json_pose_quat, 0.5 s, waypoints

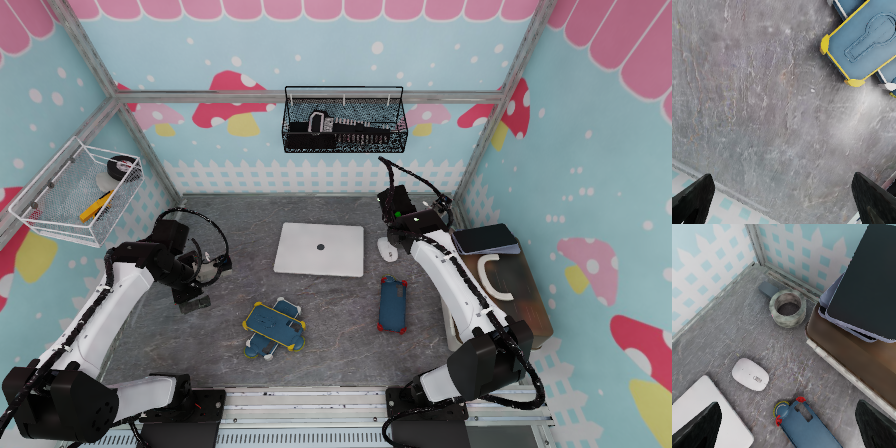R 351 -306 273, 53 -51 -68, -75 -65 -10, 97. L 249 276 177, 23 -9 -97, -89 -41 -17, 100. Camera -115 -71 896, 63 -1 -78, -1 -100 1
{"right": {"position": [0.351, -0.306, 0.273], "rotation": [0.123, 0.826, -0.400, 0.378], "gripper": 0.097}, "left": {"position": [0.249, 0.276, 0.177], "rotation": [0.026, -0.832, 0.541, -0.120], "gripper": 0.100}}

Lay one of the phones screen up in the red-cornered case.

{"right": {"position": [0.356, -0.436, 0.286], "rotation": [0.271, 0.706, -0.572, 0.317], "gripper": 0.098}}
